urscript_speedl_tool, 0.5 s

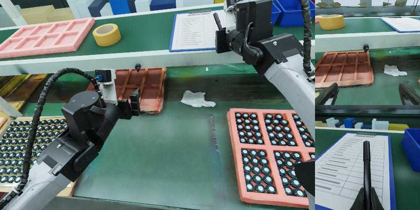R 174 310 548, -9 31 95, 100 -2 10, 12. L -159 358 380, 20 19 96, 98 1 -20, 93. Camera 708, -11 75 65, 99 15 0

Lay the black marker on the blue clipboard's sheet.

speedl(in_tool([-0.001, 0.000, -0.001, 0.00, -0.01, 0.01]), a=5) # right
rq_move(228) # right
speedl(in_tool([0.000, 0.000, 0.000, 0.00, 0.00, 0.00]), a=5) # left
rq_move(1) # left
